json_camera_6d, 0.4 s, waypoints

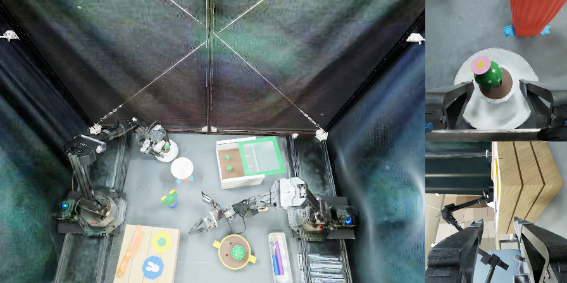R -88 376 1067, -90 40 -16, 3 41 91, 35. L -234 44 1293, 62 59 52, -45 81 -39, 64. Camera 1220, 2 -43 -90
{"right": {"position": [-0.088, 0.376, 1.067], "rotation": [-0.431, -0.816, 0.385, 0.026, 0.415, 0.909], "gripper": 0.035}, "left": {"position": [-0.234, 0.044, 1.293], "rotation": [0.649, -0.005, -0.761, -0.445, 0.808, -0.386], "gripper": 0.064}}

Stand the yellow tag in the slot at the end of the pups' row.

{"right": {"position": [-0.088, 0.376, 1.068], "rotation": [-0.432, -0.816, 0.385, 0.025, 0.416, 0.909], "gripper": 0.036}, "left": {"position": [-0.232, 0.043, 1.292], "rotation": [0.646, -0.013, -0.763, -0.437, 0.813, -0.384], "gripper": 0.056}}
